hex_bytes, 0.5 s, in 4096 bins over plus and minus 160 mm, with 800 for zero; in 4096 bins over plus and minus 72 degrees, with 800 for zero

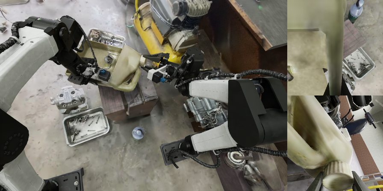R 64 457 317, -94 13 32, 6 -86 51, 44. L -133 503 235, 38 92 -10, -32 3 -95, 8. Camera 928, 12 93 34, 99 -13 0

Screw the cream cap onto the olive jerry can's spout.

8018047E884A7DD9EEFFF7FE8018048047FE7F4FFF
